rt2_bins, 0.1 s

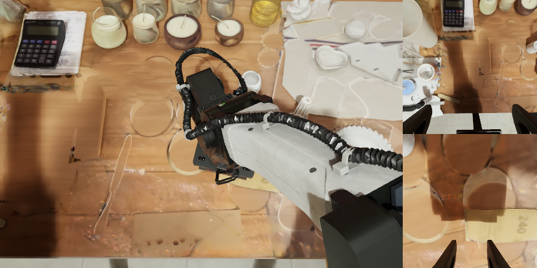R 279 -111 50, 23 -8 -97, -25 -97 2, 36. L 274 259 318, 48 -2 -88, -1 -100 1, 94. Camera 34 -65 626, 47 0 -88, 0 -100 0

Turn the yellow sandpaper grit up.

0 128 128 122 128 128 128 157 128 128 128 128 128 128 0
